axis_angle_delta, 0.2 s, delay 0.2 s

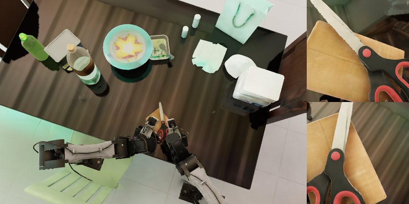R 239 -72 126, 54 34 -77, 55 -83 2, 11. L 221 7 123, 62 -35 -70, -28 -94 21, 55. Camera 100 -29 1249, 22 7 -97, 31 -95 0

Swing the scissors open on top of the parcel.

right position: 0.2 0.1 0.2; rotation: 0.93 -0.32 0.17 0.8; gripper: 0.0
left position: 0.0 0.0 0.0; rotation: 0.81 0.54 0.25 0.3; gripper: 5.5
